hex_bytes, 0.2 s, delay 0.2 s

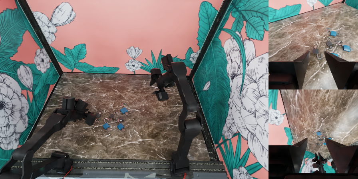R 120 625 521, -41 88 22, 20 33 -92, 51. L -264 757 440, 39 70 60, 84 -1 -54, 43. Camera 876, 2 77 64, 100 -2 0

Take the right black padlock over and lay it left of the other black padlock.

80080080080080080068A7F98038018027FA7F77F3
